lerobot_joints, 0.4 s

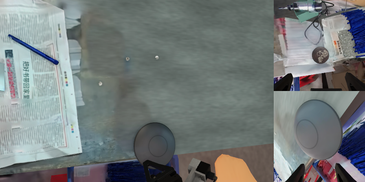R joints -56 112 67 -38 -35 -4, 284 -489 26, 54 25 -81, -60 -56 -57, 58. L joints 13 77 99 -85 6 11, 276 295 309, 45 0 -90, 0 -100 0, 92. Camera 333 -144 715, 19 -38 -91, 10 -91 40
{"right_j1.pos": -56.3, "right_j2.pos": 112.0, "right_j3.pos": 66.9, "right_j4.pos": -38.0, "right_j5.pos": -35.0, "right_j6.pos": -4.5, "right_grip.pos": 63, "left_j1.pos": 12.5, "left_j2.pos": 77.2, "left_j3.pos": 98.6, "left_j4.pos": -84.6, "left_j5.pos": 6.2, "left_j6.pos": 10.9, "left_grip.pos": 100}

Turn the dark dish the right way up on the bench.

{"right_j1.pos": -65.1, "right_j2.pos": 107.7, "right_j3.pos": 58.2, "right_j4.pos": -24.5, "right_j5.pos": -51.7, "right_j6.pos": 6.4, "right_grip.pos": 63, "left_j1.pos": 12.5, "left_j2.pos": 77.2, "left_j3.pos": 98.6, "left_j4.pos": -84.6, "left_j5.pos": 6.2, "left_j6.pos": 10.9, "left_grip.pos": 100}
